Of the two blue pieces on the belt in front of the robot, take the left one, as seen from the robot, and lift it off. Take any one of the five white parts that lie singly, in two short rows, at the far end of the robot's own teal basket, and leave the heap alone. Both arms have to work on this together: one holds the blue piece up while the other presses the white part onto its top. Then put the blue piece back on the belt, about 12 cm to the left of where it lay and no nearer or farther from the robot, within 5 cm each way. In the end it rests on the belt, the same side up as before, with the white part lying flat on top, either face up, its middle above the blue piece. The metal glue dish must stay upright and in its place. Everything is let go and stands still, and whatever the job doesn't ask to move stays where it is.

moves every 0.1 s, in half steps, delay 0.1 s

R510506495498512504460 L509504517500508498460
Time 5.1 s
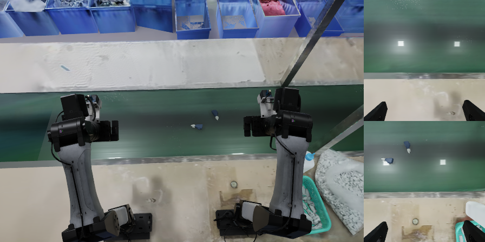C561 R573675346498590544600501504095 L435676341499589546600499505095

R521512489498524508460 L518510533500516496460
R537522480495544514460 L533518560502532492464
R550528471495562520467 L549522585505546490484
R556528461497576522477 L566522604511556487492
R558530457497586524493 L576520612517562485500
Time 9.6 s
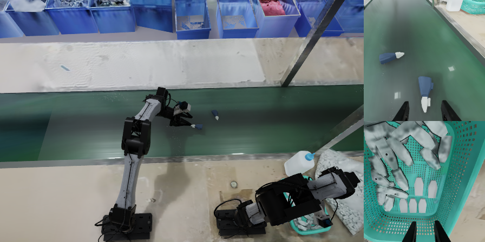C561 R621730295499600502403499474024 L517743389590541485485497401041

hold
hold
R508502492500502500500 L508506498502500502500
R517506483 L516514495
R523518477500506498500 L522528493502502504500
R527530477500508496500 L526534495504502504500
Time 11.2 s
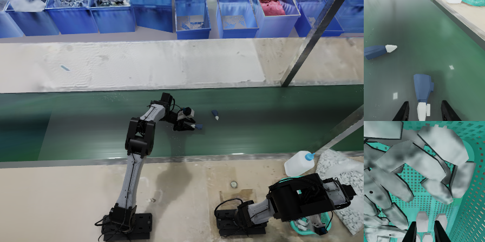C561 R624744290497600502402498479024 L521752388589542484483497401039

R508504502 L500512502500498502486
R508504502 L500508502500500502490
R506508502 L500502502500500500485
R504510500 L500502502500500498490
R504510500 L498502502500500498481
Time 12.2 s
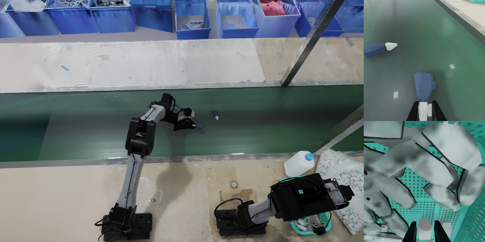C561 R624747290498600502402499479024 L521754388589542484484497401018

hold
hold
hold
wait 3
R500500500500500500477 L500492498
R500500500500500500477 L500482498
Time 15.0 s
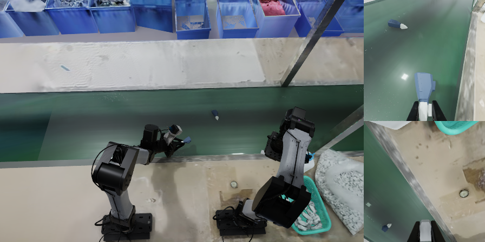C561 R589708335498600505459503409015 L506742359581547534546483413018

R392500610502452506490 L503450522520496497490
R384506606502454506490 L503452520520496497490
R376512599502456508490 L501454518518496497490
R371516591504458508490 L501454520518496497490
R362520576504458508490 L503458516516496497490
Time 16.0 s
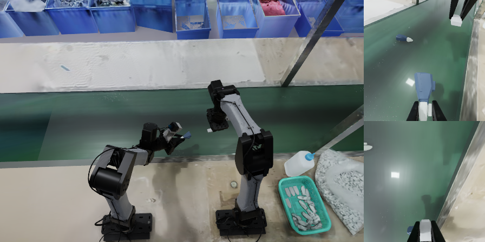C561 R536720367494600496527498404015 L506735362581542540548490413018

R392514502502478506490 L500504496
R410508499502484508490 L500504498
R434502496502490506490
R450498497502494506490
R468496500502498506490
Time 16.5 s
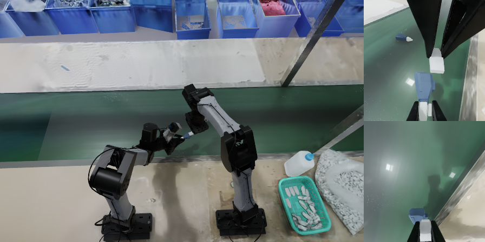C561 R518725365495600495542497409016 L506736362581543540548490413018

R480494505502500506490
R486492505502500506490
R486492505502500506490
R488492505502502506490
R488492505502502506490
R488494505
R492496504
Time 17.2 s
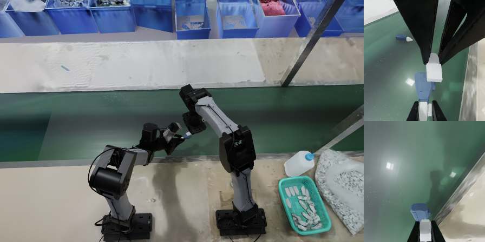C561 R516724366493600495543499410016 L506736362581543540548490413018

R494498502
hold
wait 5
R496506500
R490512499
R488522499
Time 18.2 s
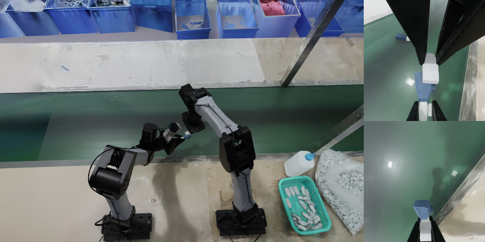C561 R514724366492600496543500410015 L506736362581543540548490413018

R488532499
R494534498
R500538494
R504534492
R504530494
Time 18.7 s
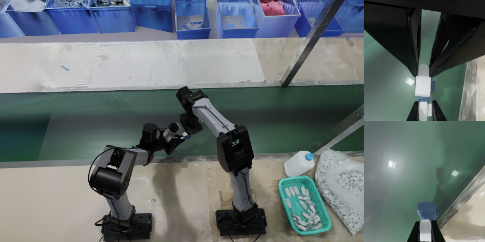C561 R512728366491600497543501410015 L506736362581543540548490413018

R504524494
R504520494
R504516492
R505514490
R507508490
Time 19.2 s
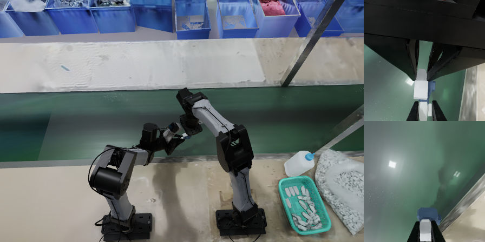C561 R512730367491600497543502410015 L506736362581543540548490413018

R506502492
R506500492
R506500492
R506500492
R506500492
R506500492
R506500492
R506500494
R504500494
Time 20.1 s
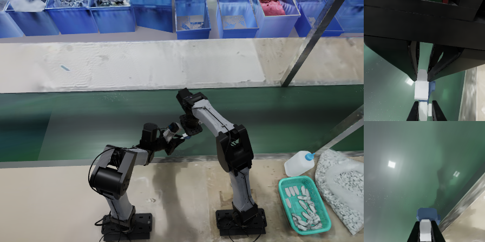C561 R512730366491600497543501410015 L506736362581543539548489413018

R504500496
hold
hold
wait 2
R500498502500500500514
R500498502500498500510
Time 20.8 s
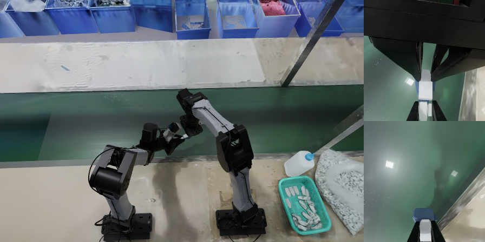C561 R512730365492600495543499410016 L506736362581543539548489413018

R500498502500498500526
R500498504502500500517
R504484506502500500509
R508472508
R533456512
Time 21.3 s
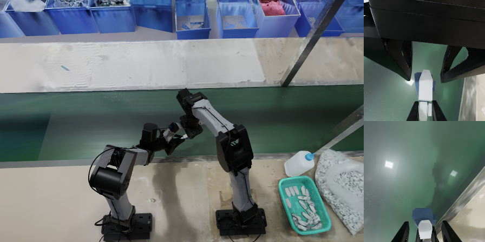C561 R512730365492600495543499410042 L506736362581543539548489413018

R559448511
R598448505 L496500508
R620444501 L489500513
R617444490504496502500 L476504529
R607450480504492502500 L466512538
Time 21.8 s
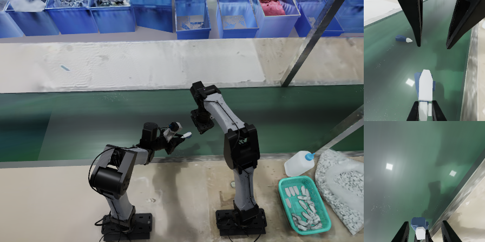C561 R527724369492600494540498408042 L506735363582542540547491412018

R584464475502490500500 L451526551500498502490
R567474476502490500500 L447536553500500504490
R547482479502492500500 L449550549502502506490
R535482480504494500500 L451556545502502506490
R521480485504494500500 L460562534502502506490
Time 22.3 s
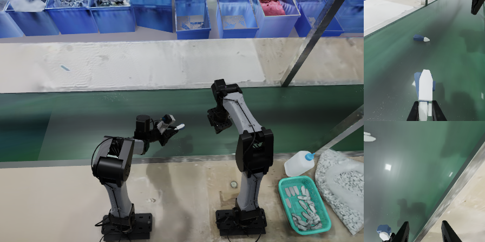C561 R542720367492599493542498409042 L498739376580541543549496413018

R511480489504496500500 L467566524502502504490
R506482492 L477558513
R506482492 L484548507
R506482494 L490532505
R506482494 L492524506
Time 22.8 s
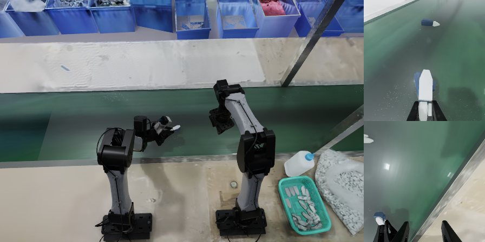C561 R543720366492599493543497410042 L493750380580543542548497413018

R506484494 L492518504
R504490494 L490516501
R502498496 L490512499
R502504498 L490510499
R500506500 L492508500
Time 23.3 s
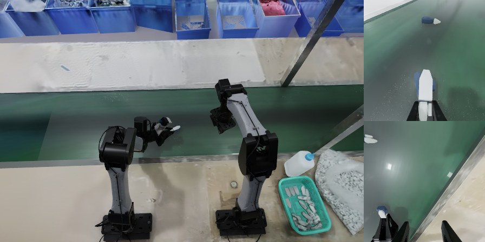C561 R544717365491600495543500410042 L493752381580542543548499412018

R500504500 L492508500
L490510497
L490510497
L492510496
L496508496
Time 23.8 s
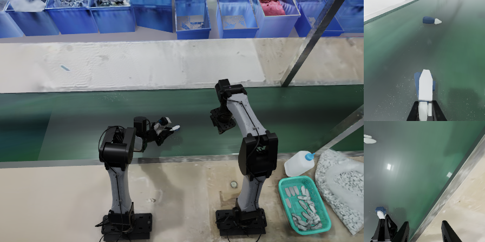C561 R544717365492600495543499410042 L492753381580542543548499412018

L500504496
L500504496
L500502496
L500502498
hold
L500502498
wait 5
L500502498498500502509
hold
L500502498498500502514
L500500498500500500508
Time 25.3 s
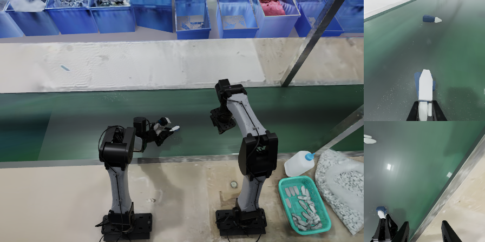C561 R544717365492600495543499410042 L492753381580542543548498412020

L500500500500500500512
L498500500500500502507
L494492498500500502505
L488484495
L473458486
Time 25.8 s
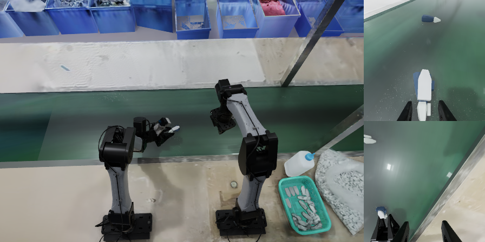C561 R544717365492600495543499410042 L492753381580542542547498412034

L457430480
L453410477
L459404478
L473426474
L484450471496506496500
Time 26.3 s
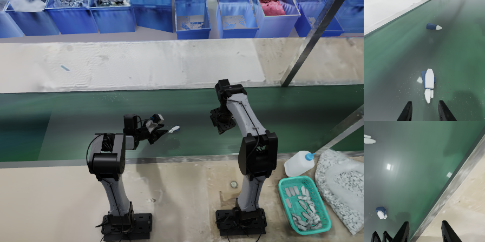C561 R544717365492600495543499410042 L484741379578543545550500413034

L493474476496504496500
L499484482
L501486488
L502482494
L502480498
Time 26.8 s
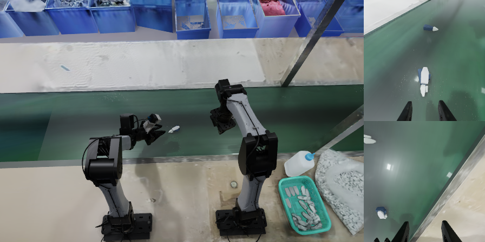C561 R544717365492600495543499410042 L482739376579544543549496413034

L502478498504502498500
L500480498
L500486498
L500496500
hold
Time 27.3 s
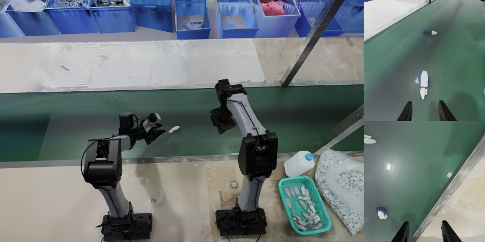C561 R544717365492600495543499410042 L482736376580542543548498412034

L500504500
L500504500
L498504500
hold
L500504500
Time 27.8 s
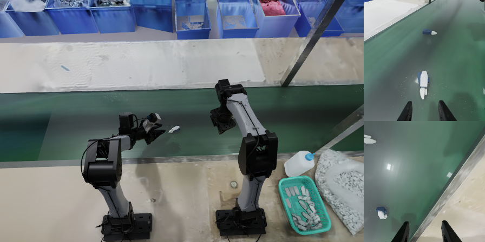C561 R544717365492600495543499410042 L482736376580542543548498412034

hold
hold
hold
hold
hold
